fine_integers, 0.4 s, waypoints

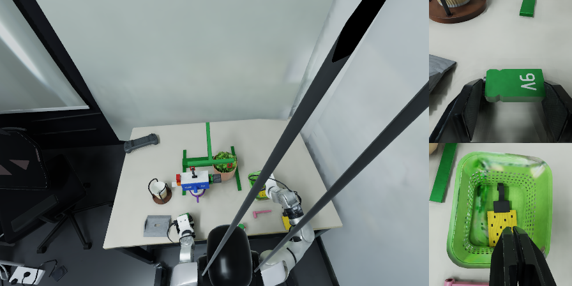R 364 -237 109, 62 -1 -78, 18 -97 16, 0. L 274 188 9, 84 23 -49, 26 -97 0, 53. Camera -59 41 1023, 62 -3 -78, -6 -100 -1
36404,-23688,10946,28606,3353,9997,0,27383,18823,942,-25772,-3377,-15101,5258

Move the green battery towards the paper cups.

36404,-23681,10943,28626,3365,9981,0,27706,17504,4344,-26234,-2436,-15374,1146
